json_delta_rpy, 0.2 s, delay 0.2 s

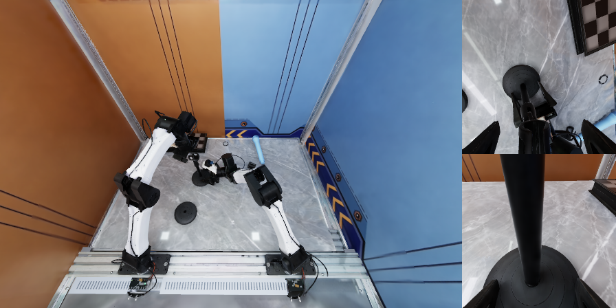R 427 101 31, 5 95 -31, 100 -5 1, 78. L 437 150 211, 26 0 -96, 90 -36 24, 86. Camera -56 -62 796, 64 0 -77, 0 -100 0

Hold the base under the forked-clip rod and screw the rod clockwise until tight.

{"right": {"position": {"x": -0.3, "y": 0.0, "z": -1.7}, "rotation": {"roll": -0.2, "pitch": 0.5, "yaw": -0.1}}, "left": {"position": {"x": -1.4, "y": -7.6, "z": -4.2}, "rotation": {"roll": 0.0, "pitch": 0.3, "yaw": 0.0}}}
